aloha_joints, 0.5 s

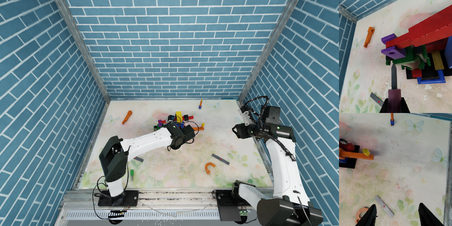R joints -15 61 67 -60 -18 -22, 274 -321 257, 60 14 -78, 23 -97 0, 54. L joints -58 104 87 -72 -50 -51, 287 84 190, 66 39 -65, 7 -88 -47, 14. Camera -123 35 861, 64 0 -77, 0 -100 -1
[-1.017, 1.814, 1.519, -1.258, -0.874, -0.896, 0.15, -0.260, 1.068, 1.173, -1.053, -0.314, -0.385, 0.57]

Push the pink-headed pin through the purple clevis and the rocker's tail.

[-1.013, 1.832, 1.502, -1.235, -0.919, -0.888, 0.00, -0.260, 1.068, 1.173, -1.053, -0.314, -0.385, 0.58]
